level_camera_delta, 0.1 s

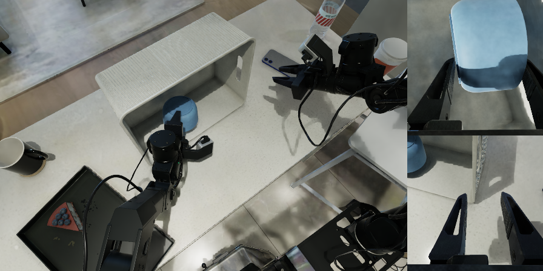R 202 524 407, -69 50 53, 60 -2 80, 34. L -74 650 327, 8 41 91, -4 91 -41, 64. Camera 724, 0 92 40, 100 0 0

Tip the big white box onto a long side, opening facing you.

R500500500500500500501 L502503504500500500493
